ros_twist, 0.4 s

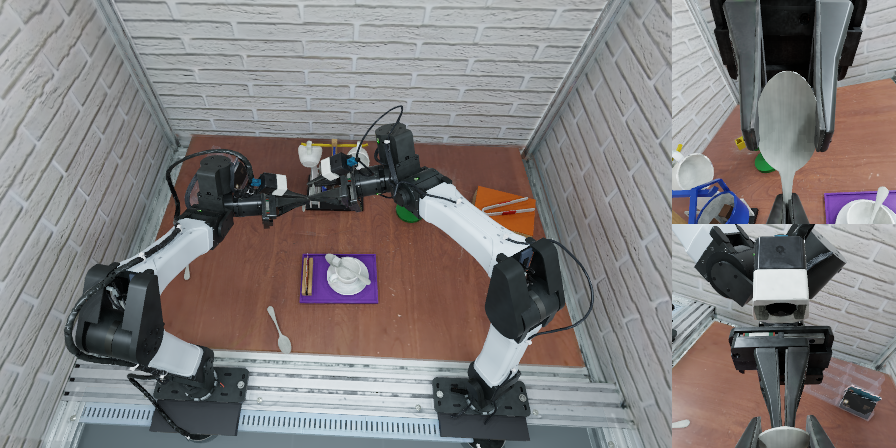R 324 65 313, -8 97 -22, 95 14 27, 28. L 333 92 269, 19 -97 -12, -95 -15 -27, 4. Camera -150 -5 932, 54 3 -84, 4 -100 -1

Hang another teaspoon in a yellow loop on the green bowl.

right_twist: {linear: {x: -0.001, y: -0.003, z: -0.001}, angular: {x: 0.00, y: 0.00, z: 0.00}}
right_gripper: {position: 0.018}
left_twist: {linear: {x: -0.004, y: 0.011, z: 0.001}, angular: {x: 0.01, y: 0.02, z: 0.00}}
left_gripper: {position: 0.017}
